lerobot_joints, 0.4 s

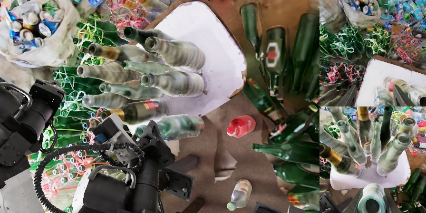R joints 61 82 84 -47 14 15, 227 125 276, 55 48 -68, 65 -76 -1, 30. L joints 28 76 89 -65 -24 -26, 253 410 309, 32 62 -71, 89 -47 -1, 55. Camera 346 -132 694, -13 49 -86, 16 -85 -50
{"right_j1.pos": 61.0, "right_j2.pos": 82.2, "right_j3.pos": 83.7, "right_j4.pos": -46.6, "right_j5.pos": 14.3, "right_j6.pos": 14.6, "right_grip.pos": 32, "left_j1.pos": 27.7, "left_j2.pos": 75.7, "left_j3.pos": 89.2, "left_j4.pos": -64.6, "left_j5.pos": -23.8, "left_j6.pos": -25.8, "left_grip.pos": 58}

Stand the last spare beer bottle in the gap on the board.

{"right_j1.pos": 62.7, "right_j2.pos": 86.9, "right_j3.pos": 86.3, "right_j4.pos": -42.2, "right_j5.pos": 16.1, "right_j6.pos": 14.9, "right_grip.pos": 26, "left_j1.pos": 27.8, "left_j2.pos": 76.0, "left_j3.pos": 90.0, "left_j4.pos": -64.6, "left_j5.pos": -23.3, "left_j6.pos": -25.2, "left_grip.pos": 59}
